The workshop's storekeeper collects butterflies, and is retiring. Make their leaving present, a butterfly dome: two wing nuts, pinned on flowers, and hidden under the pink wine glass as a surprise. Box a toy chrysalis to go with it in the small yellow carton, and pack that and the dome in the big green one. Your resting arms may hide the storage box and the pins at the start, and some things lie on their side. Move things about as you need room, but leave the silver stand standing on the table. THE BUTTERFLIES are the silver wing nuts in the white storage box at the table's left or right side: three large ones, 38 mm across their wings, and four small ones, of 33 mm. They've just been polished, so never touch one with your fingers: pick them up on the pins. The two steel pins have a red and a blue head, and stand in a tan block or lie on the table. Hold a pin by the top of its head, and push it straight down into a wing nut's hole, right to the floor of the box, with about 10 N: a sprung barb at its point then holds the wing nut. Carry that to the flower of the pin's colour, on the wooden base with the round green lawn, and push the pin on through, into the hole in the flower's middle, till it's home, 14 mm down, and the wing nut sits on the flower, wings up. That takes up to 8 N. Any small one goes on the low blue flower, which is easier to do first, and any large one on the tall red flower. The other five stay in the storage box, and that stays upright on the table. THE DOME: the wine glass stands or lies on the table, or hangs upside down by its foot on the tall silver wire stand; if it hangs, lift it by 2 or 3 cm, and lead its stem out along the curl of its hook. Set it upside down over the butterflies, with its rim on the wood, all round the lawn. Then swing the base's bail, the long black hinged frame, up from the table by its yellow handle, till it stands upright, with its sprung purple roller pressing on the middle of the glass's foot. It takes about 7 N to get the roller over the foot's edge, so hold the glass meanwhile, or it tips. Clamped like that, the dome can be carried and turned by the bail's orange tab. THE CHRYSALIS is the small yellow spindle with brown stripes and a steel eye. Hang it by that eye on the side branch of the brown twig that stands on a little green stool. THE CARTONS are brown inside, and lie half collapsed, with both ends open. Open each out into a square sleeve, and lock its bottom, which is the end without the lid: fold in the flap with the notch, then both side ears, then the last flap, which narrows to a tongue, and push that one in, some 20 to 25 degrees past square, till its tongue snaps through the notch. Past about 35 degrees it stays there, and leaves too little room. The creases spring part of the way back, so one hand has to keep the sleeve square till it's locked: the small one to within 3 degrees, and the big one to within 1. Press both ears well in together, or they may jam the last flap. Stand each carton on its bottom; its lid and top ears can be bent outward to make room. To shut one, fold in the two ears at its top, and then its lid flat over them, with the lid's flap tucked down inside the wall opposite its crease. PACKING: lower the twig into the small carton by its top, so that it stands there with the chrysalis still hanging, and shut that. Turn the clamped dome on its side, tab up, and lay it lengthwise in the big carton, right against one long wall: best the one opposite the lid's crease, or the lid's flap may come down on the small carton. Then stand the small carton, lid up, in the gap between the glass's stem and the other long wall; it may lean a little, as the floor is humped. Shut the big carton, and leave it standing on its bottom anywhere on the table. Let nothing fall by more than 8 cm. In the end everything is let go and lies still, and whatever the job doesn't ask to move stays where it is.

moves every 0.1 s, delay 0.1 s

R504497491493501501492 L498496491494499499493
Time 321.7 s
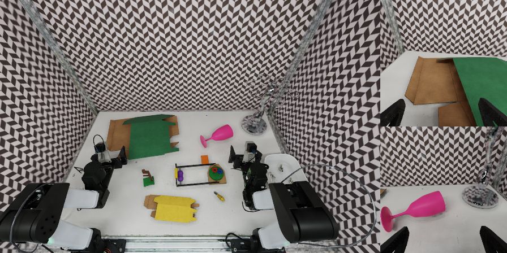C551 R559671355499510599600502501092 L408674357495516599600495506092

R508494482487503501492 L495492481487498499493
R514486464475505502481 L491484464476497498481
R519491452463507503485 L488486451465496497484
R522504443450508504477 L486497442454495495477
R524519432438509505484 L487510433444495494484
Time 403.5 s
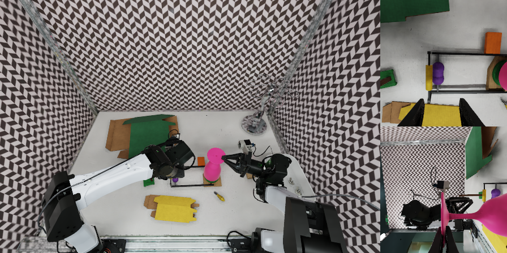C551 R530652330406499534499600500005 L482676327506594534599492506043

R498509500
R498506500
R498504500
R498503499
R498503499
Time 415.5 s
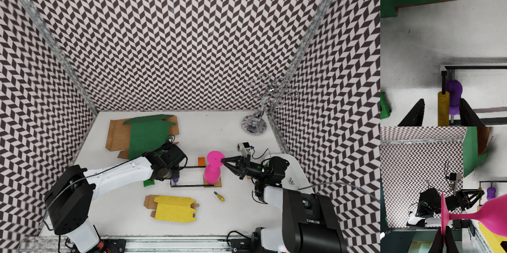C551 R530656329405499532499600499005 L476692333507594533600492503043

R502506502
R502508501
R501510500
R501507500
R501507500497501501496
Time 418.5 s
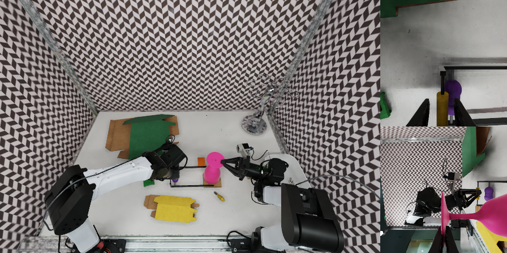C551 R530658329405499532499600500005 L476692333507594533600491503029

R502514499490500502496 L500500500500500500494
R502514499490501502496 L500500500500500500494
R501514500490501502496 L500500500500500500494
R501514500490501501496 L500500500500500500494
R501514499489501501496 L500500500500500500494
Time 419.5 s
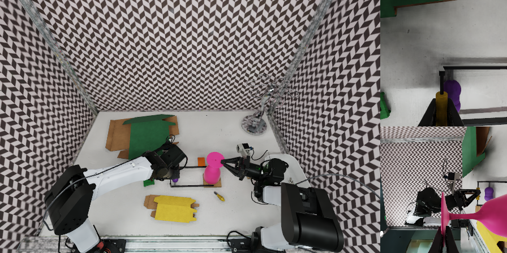C551 R530658329405499532499600500005 L477692333508594533600491503014

R502514500490501502496 L499500500500500501507
R502514500490501502496
R501514500490501501496
R501514499490501501496
R502514499490501501496
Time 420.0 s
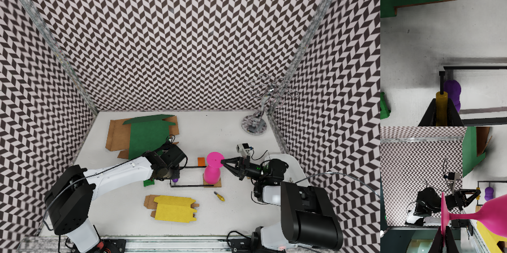C551 R530658329405499532499600500005 L477692333508594533600491503014

R502514500490501501496
R502514500490500502496
R502514500490500502496
R502514500490501502496 L503485500501501497500
R502514500490501502496 L508471500501502494500
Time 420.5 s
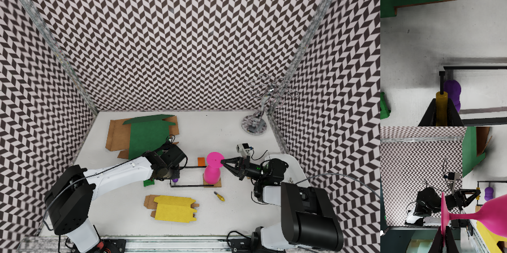C551 R530658329405499532499600500005 L477692333508594533600491503014

R501514500489501502496 L509464500501502492500
R501514499489501502496 L516454500501502489500
R501514499489501502496 L520452499501502488500
R502514500489501501496 L521456498500502488500
R502514499490501501496 L525457498500501487500
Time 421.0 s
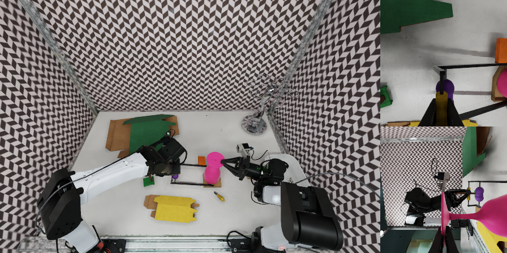C551 R530658329405499532499600500005 L481679333516593534599483501014

R502514499490501501496 L528456498500501486500
R502514500490500502496 L528459498500500487500
R502514500490500502496 L533459498500500486500
R502514500490501502496 L536462498500500486500
R502514500490501502496 L533468499500500488500
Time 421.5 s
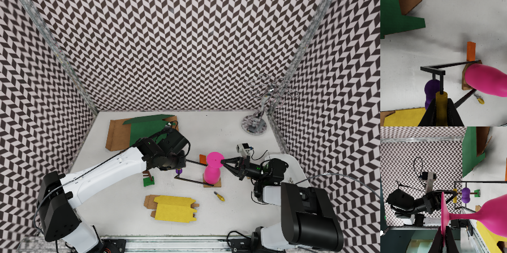C551 R530658329405499532499600501005 L489666333527590534596471501014

R501514500489501502496 L535473500500500489500
R501514499489501502496 L538475500500501489500
R502514499489501502496 L538476500500501488500
R502514500489501502496 L543478500500501487500
R502514499489501502496 L547479501500501486500
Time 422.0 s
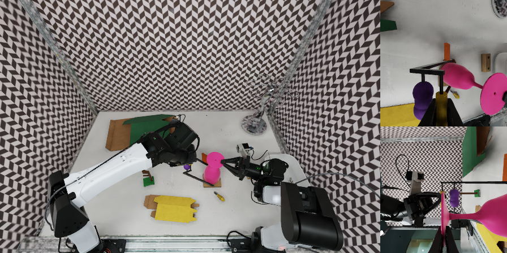C551 R530658329405499531499600501005 L501657333537586534592460501014

R501514499489501502496 L547481501500501487500
R502514499489501502496 L545485501500501487500
R502514499489501502496 L543489501500501488500
R502514499489501502496 L540491501500501488500
R501514499489501502496 L540492501500501488500
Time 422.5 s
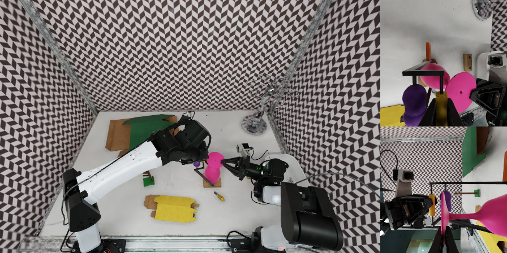C551 R530658329405499531499600501005 L514652333545582534587451501014

R500514498489500502496 L537495501500501489500
R499515496489499502496 L537496501500501489500
R498515495489498502496 L537497501500501489500
R497514494489497502496 L536498501500501490500
R497514495489498502496 L532499501500501491500
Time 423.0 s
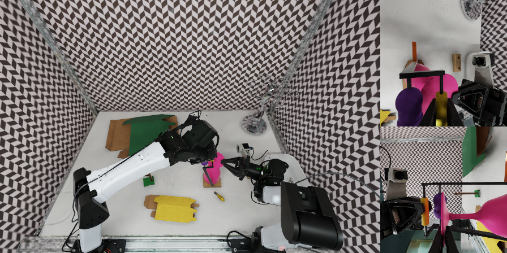C551 R530658329405498532498600500005 L521651333550579534584446501014

R497514494489497501496 L536500501500501490500
R497514494490497501496 L535501501500501490500
R497514495490497501496 L534501501500501490500
R498514495490498502496 L527502501500501492500
R498514495490498502496 L522502501500501494500
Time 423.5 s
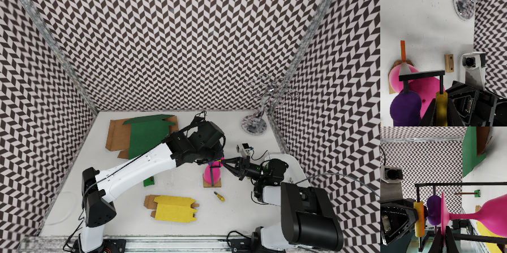C551 R530658329405499532499600501005 L529650333555576535581441502014

R498514495489498502496 L521502501500501494500
R498514495489498502496 L523503501500501494500
R498514495489498501496 L523503501500501494500
R498514495489498501496 L522503501500502495500
R498514495490498501496 L519503501500502495500
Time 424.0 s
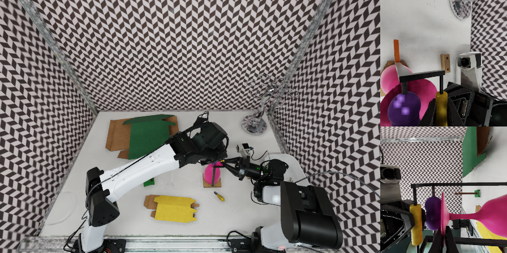C551 R530658329405499532499600501005 L532651333557575535579439502014

R498514495490498502496 L516503501500502496500
R498514495490497502496 L514502501500501496500
R498514495489497502496 L514502501500501496500
R498514495489498502496 L514503501500501496500
R499514495489498501496 L514502501500502496500
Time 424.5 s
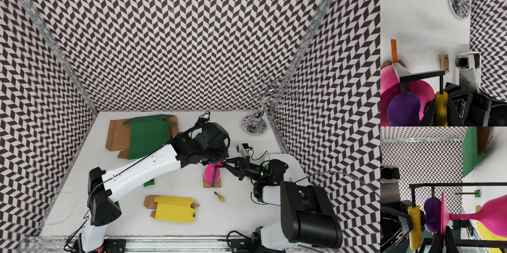C551 R530658329405498532498600501005 L533651333557575535579439502014

R498514495489498501496 L514502501500502496500
R498514495489498501496 L513502501500501496500
R499514495490498502496 L513502501500501496500
R499514495490497502496 L513502501500501496500
R499514495489497502496 L513503501500502496500
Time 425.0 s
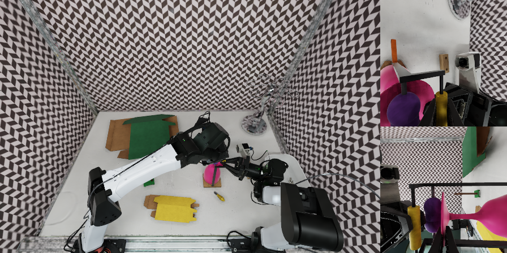C551 R530658329405498532498600501005 L533651333557575535579439502014

R499514495489498501496 L513503501500502496500
R499514495489498501496 L512502501500502496500
R499514495489498501496 L511502501500501497500
R499514495490498502496 L511502501500501497500
R499514495490497502496 L510502501500501497500
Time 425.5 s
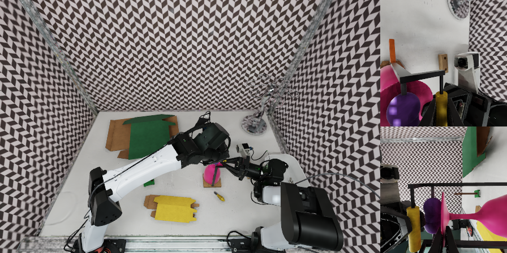C551 R530658329405499532499600501005 L534651333557574535579438502014

R499514495489497502496 L510502501500501497500
R499514495489498501496 L509502501500501497500
R499514495489498501496 L509502501500502497500
R499514495490498501496 L509502501500502497500
R499514495490498501496 L509502501500501497500
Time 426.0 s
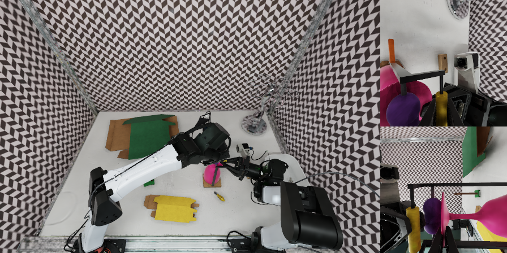C551 R530658329405498532499600501005 L534651333558574535579438502014

R499514495490498502496 L509502501500501497500
R499514495490498502496 L509502501500502497500
R499514495489498502496 L509502501500502497500
R499514495489498501496 L509502501500502497500
R499514495489498501496 L509502501500501497500
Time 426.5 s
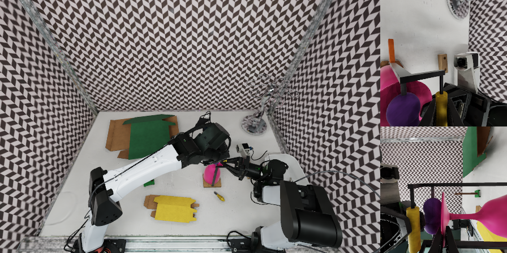C551 R530658329405498532498600501005 L534651333558574535578438502014

R499514495489498501496 L509502500500502497500
R499514495490497501496 L508502501
R499514495490497502496 L507502501
R499514495490497502496 L507502501
R499514495489497502496 L507502500
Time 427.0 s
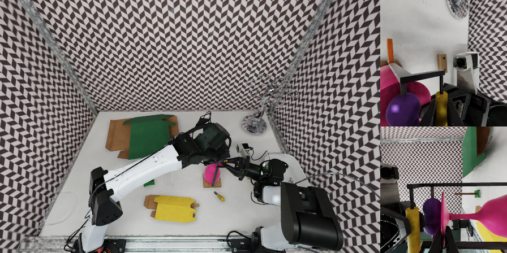C551 R530658329405498532498600501005 L534651333558574535578438502014

R499514495489498501496 L507501500
R499514495489498501496 L506501500
R499514495490498501496 L505501500
R499514495490498501496 L505501500
R498514495490497501496 L505501500
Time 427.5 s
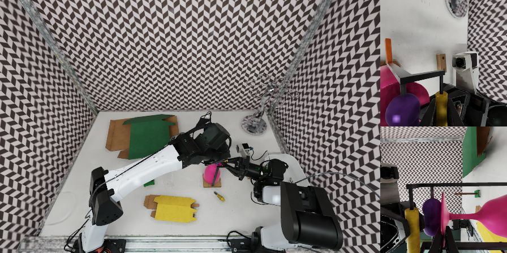C551 R530658329405498532499600501005 L535651333559573534578437501014

R499514495490497501496 L504501501
R499514495490497501496 L503501501
R499514495490497502496 L503501500
R499514495490498502496 L503501500
R499514495489498502496 L503501500
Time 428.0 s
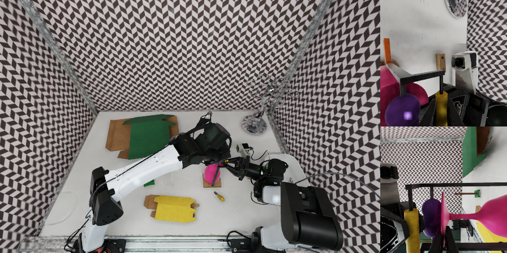C551 R530658329405498532498600501005 L535651333559573534577437501014

R499514495489498501496 L503501500
R499514495489498501496 L503501500
R499514495490498501496 L502501501
R499514495490498501496
R499514495490498501496
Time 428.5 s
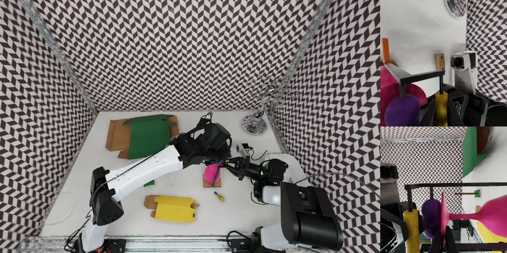C551 R530658329405498532499600501005 L536651333560572534577436501014

R499514495490498502496
R499514495490497502496
R499514495489497502496
R499514495489498501496
R499514495489498501496
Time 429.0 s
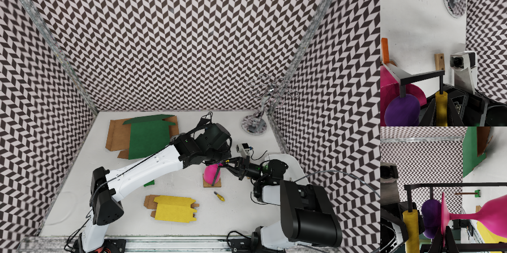C551 R530658329405498532498600501005 L536651333560572534577436501014

R499514495490498501496
R499514495490498501496
R499514495490498501496
R499514495490498502496
R499514495490497502496
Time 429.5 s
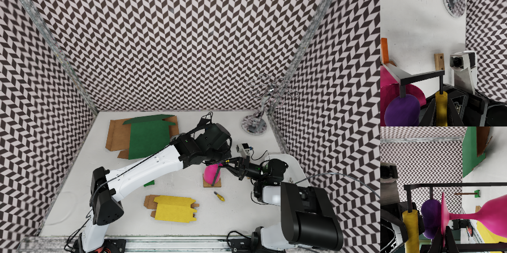C551 R530658329405499532499600501005 L536651333560572534577436500014

R499514495489497502496
R499514495489498501496
R499514495489498501496
R499514495489498501496
R499514495490498501496
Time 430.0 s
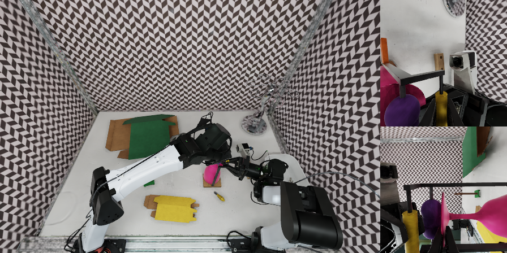C551 R530658329405498532499600501005 L536651333561572534577436500014

R499514495490497502496
R499514495490497502496
R499514495489498502496
R499514495489498501496
R499514495489498501496
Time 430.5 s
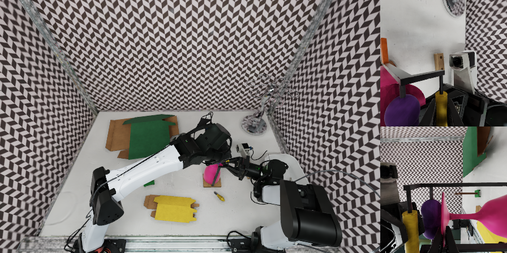C551 R530658329405498532498600501005 L536651333561572534576436500014

R499514495489498501496
R499514495489498501496
R499514495490498501496
R499514495490498502496
R499514495490498502496
